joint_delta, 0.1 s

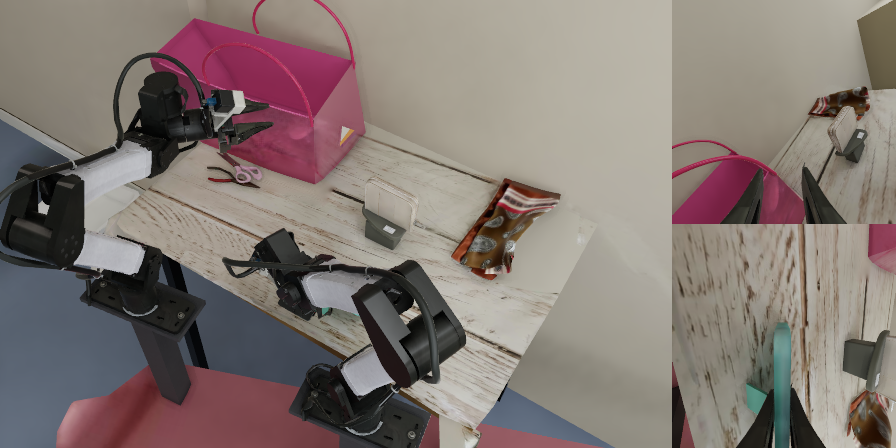R joints 62 65 25 -21 27 -29, 167 -45 60, 58 22 -78, 81 -9 58, 10. L joints 2 57 32 21 54 34, 311 138 293, 69 -73 -4, -64 -58 -51, 30. Camera -449 -423 1064, 58 31 -75, 48 -88 1

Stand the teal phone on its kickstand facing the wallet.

R501505496495500503490 L500500500500500500499
